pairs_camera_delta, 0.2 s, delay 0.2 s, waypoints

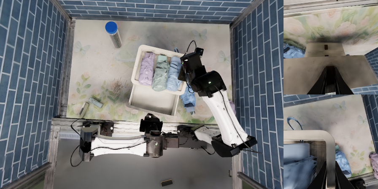R 227 -113 685, 13 -34 93, 97 24 -5, 17. L 42 112 716, -1 -44 90, -99 -11 -7, 18. Camera 926, -1 -11 -99

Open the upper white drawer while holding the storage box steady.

R: position x=-2 y=+3 z=-1 rotation rx=+0.4 ry=-1.0 rz=-0.4 grip=-6 | L: position x=-4 y=+13 z=-3 rotation rx=+0.0 ry=+0.7 rz=-0.1 grip=-5
